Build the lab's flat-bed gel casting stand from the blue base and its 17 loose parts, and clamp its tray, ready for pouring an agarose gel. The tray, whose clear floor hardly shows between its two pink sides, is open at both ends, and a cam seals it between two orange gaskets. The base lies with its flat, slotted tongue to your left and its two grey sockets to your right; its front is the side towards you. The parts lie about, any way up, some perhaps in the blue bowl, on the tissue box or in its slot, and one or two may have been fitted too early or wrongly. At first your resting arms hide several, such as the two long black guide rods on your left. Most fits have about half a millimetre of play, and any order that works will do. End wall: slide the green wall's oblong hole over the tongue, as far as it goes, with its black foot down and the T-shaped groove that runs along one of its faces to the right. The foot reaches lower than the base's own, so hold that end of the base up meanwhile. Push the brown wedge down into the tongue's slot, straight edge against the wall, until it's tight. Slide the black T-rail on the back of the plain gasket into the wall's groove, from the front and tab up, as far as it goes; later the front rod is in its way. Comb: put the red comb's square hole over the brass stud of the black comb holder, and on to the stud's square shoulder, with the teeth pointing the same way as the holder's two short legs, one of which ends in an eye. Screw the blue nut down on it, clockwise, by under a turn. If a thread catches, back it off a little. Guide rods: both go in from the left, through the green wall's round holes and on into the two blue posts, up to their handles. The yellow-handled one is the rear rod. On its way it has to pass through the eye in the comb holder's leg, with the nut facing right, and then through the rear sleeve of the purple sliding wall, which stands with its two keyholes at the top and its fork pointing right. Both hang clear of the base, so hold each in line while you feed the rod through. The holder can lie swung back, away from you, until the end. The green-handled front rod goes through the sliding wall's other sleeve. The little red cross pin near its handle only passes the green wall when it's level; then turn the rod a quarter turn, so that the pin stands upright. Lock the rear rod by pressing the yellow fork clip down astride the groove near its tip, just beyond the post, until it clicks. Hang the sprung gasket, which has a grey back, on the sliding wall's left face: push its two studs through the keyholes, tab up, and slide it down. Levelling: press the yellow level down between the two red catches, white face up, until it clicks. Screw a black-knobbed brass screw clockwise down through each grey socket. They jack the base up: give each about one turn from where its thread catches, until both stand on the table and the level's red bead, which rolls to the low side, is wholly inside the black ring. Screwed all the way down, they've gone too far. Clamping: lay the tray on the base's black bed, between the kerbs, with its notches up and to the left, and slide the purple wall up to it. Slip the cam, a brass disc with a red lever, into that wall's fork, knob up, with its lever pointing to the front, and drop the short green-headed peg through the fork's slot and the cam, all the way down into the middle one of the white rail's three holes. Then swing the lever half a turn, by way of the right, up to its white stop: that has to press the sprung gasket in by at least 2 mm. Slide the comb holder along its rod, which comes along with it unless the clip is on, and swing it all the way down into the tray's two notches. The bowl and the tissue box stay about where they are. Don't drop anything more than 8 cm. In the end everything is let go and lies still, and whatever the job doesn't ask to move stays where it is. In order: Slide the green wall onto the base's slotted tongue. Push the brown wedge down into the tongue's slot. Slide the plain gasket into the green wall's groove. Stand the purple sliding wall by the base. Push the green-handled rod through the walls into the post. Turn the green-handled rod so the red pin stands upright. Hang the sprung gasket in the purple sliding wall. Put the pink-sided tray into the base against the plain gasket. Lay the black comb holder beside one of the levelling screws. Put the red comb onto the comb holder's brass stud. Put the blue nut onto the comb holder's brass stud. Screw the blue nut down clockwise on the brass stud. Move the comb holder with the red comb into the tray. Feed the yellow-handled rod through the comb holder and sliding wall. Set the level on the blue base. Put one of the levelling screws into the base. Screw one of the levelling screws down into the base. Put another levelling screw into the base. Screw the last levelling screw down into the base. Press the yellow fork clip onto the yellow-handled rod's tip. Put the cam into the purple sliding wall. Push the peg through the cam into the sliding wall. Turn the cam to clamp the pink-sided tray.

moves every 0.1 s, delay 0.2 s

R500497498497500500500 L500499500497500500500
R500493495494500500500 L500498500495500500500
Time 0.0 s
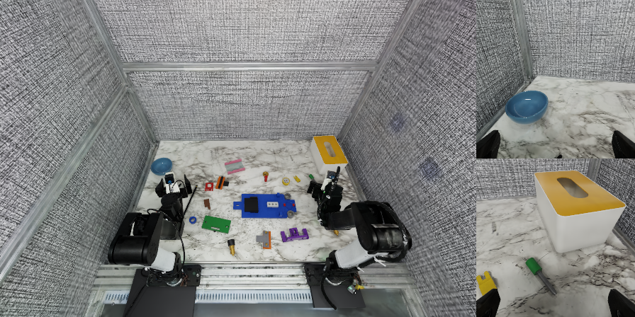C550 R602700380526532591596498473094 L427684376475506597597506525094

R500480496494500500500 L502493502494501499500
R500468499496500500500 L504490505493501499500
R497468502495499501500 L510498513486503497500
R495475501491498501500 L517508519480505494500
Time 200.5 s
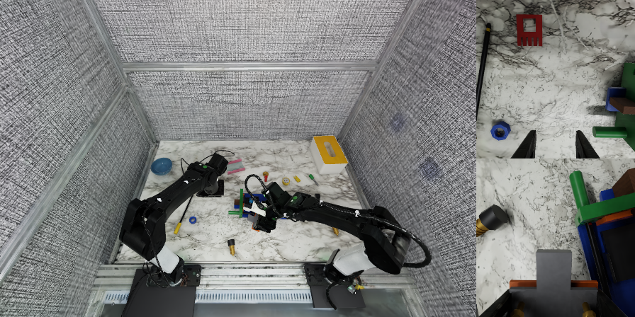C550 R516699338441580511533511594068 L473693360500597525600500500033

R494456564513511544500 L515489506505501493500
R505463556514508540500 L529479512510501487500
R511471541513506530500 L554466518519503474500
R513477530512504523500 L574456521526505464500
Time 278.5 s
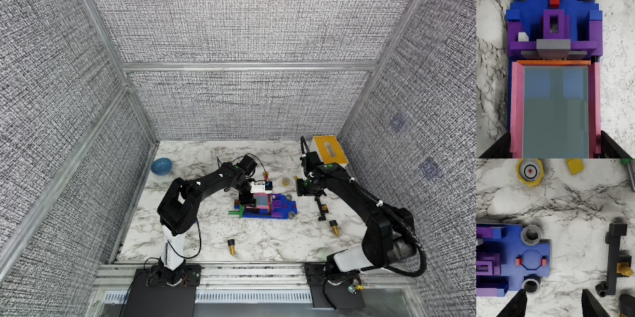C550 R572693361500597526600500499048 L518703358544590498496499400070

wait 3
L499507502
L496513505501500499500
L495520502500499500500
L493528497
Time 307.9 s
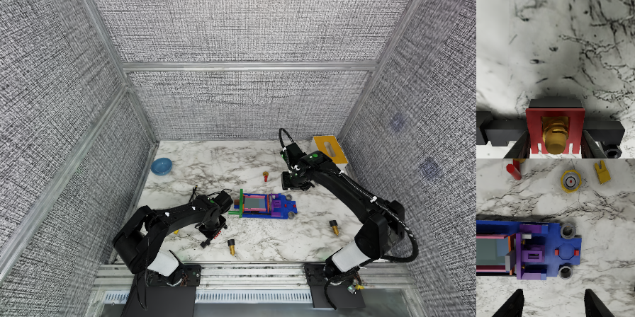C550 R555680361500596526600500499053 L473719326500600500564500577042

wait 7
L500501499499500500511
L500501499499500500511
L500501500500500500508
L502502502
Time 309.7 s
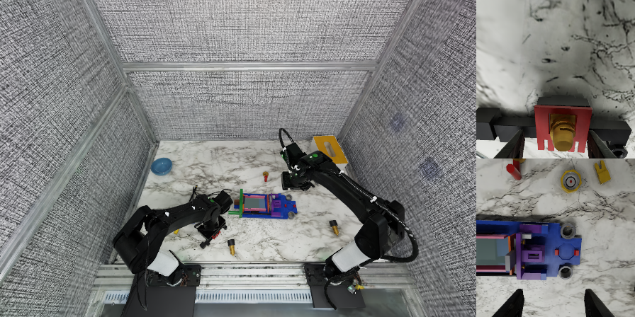C550 R555680361500596526600500499053 L472717324497600496564505577052

L470468528503503498500
L454481534503501498500
L448488536504501498500
L451496531505500498500
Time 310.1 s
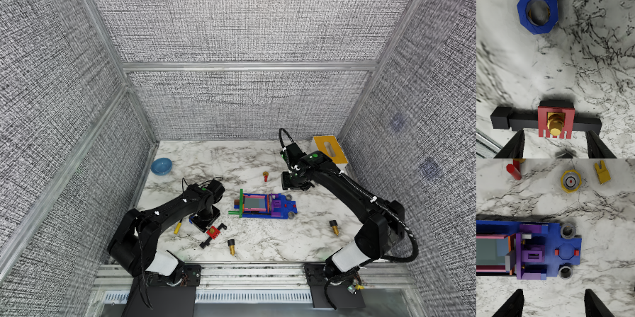C550 R555680361500596526600500499053 L463709333499600497560503580052

L458501527506500499500
L475505518505500499500
L487508509503500500500
L496505504
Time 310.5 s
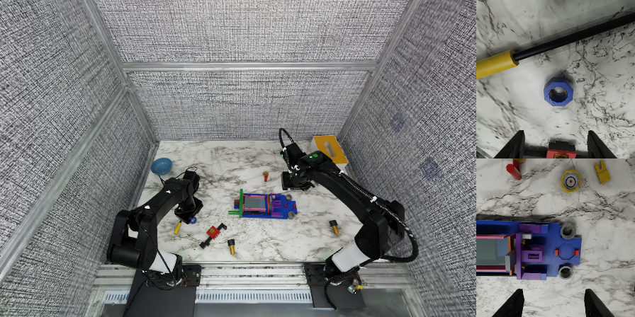C550 R555680361500596526600500499053 L447710340500600498553501585052

L500501504
L501497506503501500500
L501496506503501500500
L501496505503501500500
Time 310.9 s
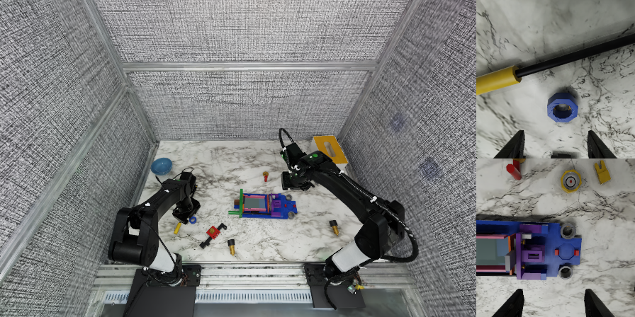C550 R555680361500596526600500499053 L446712340500600497553502585052

L501496505503501500500
L501496505503501500500
L500496504
L500496504
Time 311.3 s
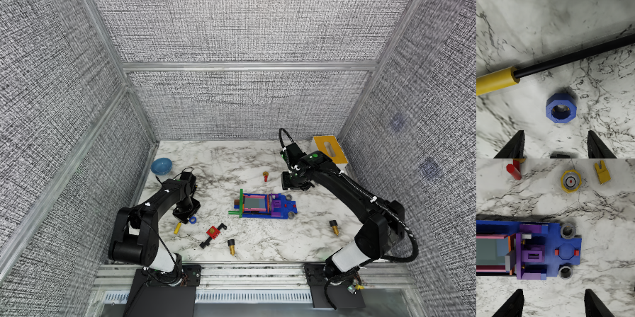C550 R555680361500596526600500499053 L446713340500600498553502585052

L500496503
L500496503
L500497503
L500498502
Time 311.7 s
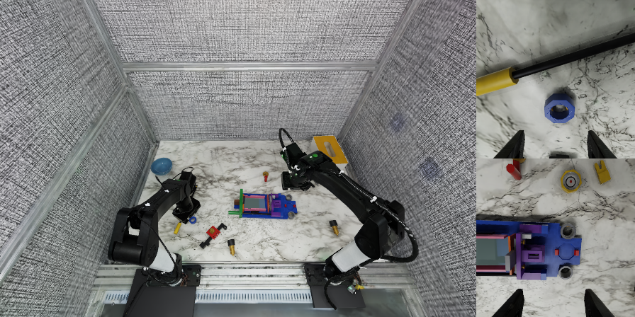C550 R555680361500596526600500499053 L446712341500600499554501584052

L500498502
L500498502
hold
hold
hold
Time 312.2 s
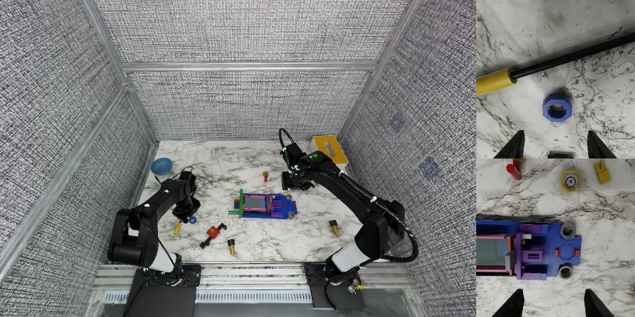C550 R555680361500596526600500499053 L446712341500600500554500584052

hold
L502512503501499500500
L505525506503499499500
L504533504
L503538497499499500500
L502528495497499500500
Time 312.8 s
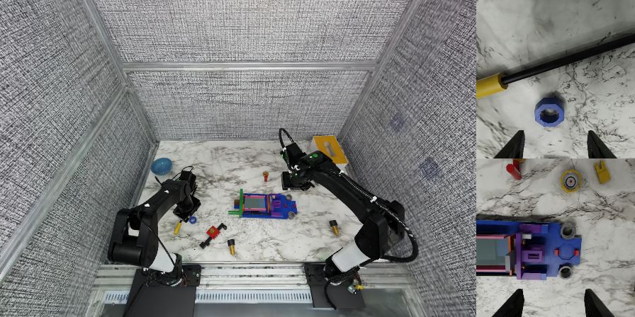C550 R555680361500596526600500499053 L446715343501600503554497584053

L501519493496499500500
L501512493497499500500
L501511492496499500500
L500511491496499500500
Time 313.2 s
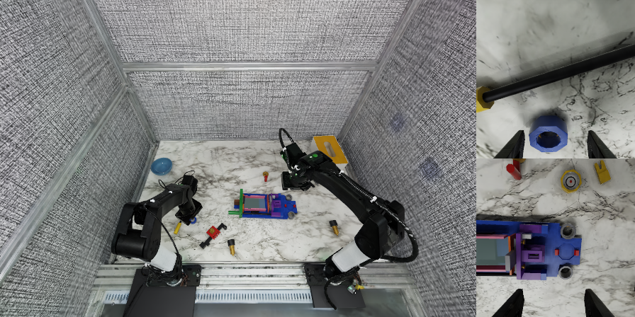C550 R555680361500596526600500499053 L446720343501600503554497584053

L500510491496499500500
L500510491496499500500
L500510490496499500500
L501508491496499500500
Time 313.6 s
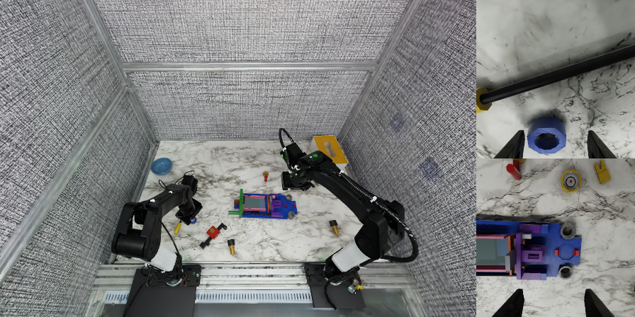C550 R555680361500596526600500499053 L446720343501600503554497584053

L501505495
L501502499
L501501499
hold
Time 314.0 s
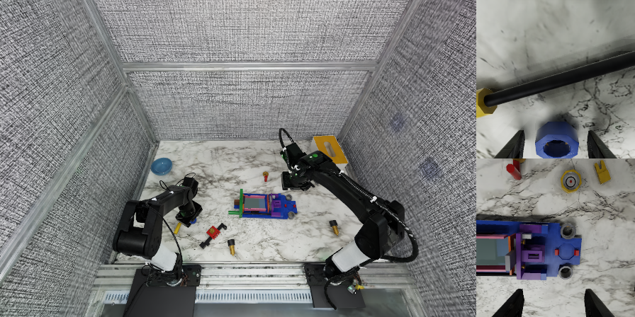C550 R555680361500596526600500499053 L446722341500600500553500585053

L501500499500501500474
L501500499500501500474
L501500499499500500486
hold
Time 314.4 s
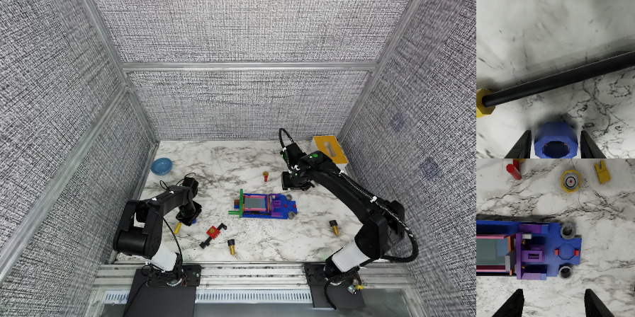C550 R555680361500596526600500499053 L446723341500600500553500585032

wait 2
L501486492497499500506
L501471487494498501500
L515459485495496501500
L528450489499495500500
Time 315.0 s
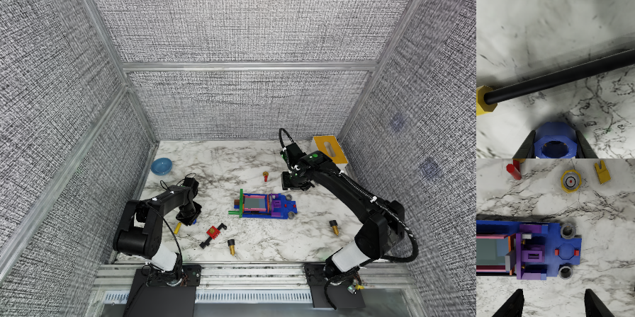C550 R555680361500596526600500499053 L447721339500600496553504585031

L547458481501496499500
L558468472501496498500
L553486471502498498500
L543498478503498497500
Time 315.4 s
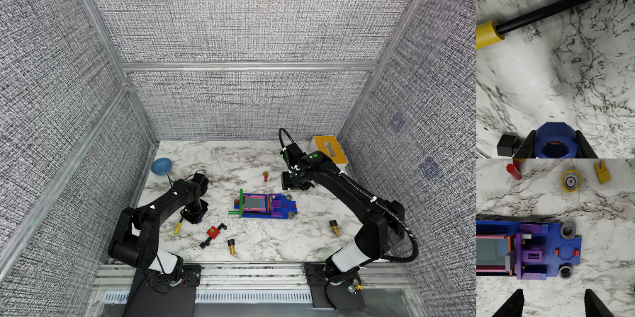C550 R555680361500596526600500499053 L461709334500600497556503583032

L520507490503498498500
L504513497502498499500
L498509502
L500504505
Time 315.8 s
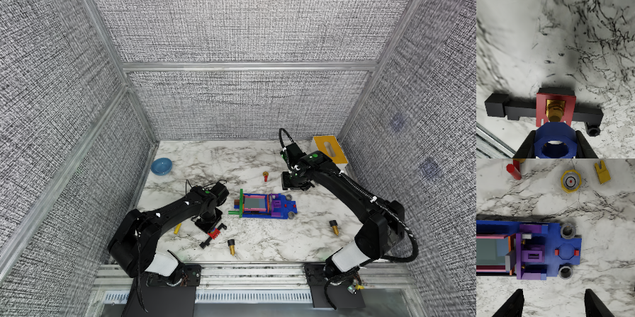C550 R555680361500596526600500499053 L470711327499600496558503582032

L502500507502500498500
L501500506
L501500505
L501499505
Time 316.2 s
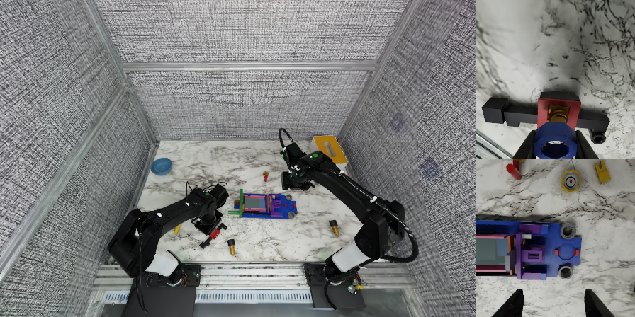C550 R555680361500596526600500499053 L470712327500600497558503582032

L501499504
L500499503
L500499502
hold
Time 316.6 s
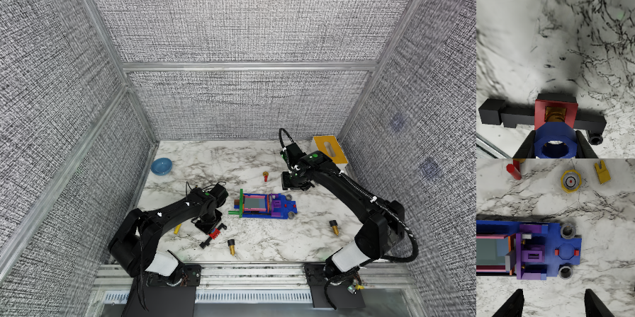C550 R555680361500596526600500499053 L470712328501600497557502582032

hold
hold
L500500499503500501500
L500501497505499502500
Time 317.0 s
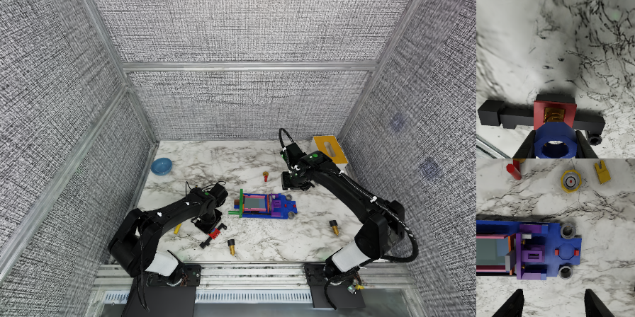C550 R555680361500596526600500499053 L470712328501600497558502582032

L499501497504499502500
L499500498504499502500
L499506503504498501500
L500513504504498500500
